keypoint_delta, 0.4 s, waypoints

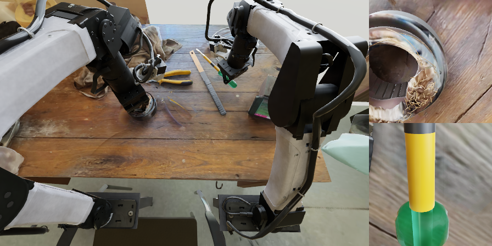R 156 510 381, -3 100 0, 81 2 59, 22. L -145 433 251, 6 100 4, 58 -1 -81, 67. Camera 559, -1 92 38, 100 1 0

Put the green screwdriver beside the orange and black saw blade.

R508505502521500515486499488 L500500500503500496497500503
